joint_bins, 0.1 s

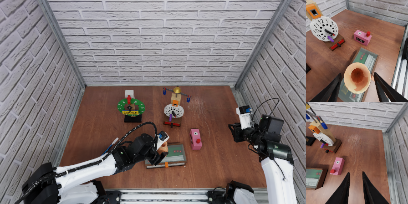R joints -16 48 50 -44 -22 -19, 269 -321 241, 76 15 -63, 20 -98 0, 28. L joints -56 67 37 -6 -1 0, 200 13 152, 46 -65 -61, -82 -58 0, 72. Camera -108 50 896, 62 0 -79, 0 -100 0

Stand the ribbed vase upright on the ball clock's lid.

128 128 128 128 128 128 76 128 117 129 115 128 128 195
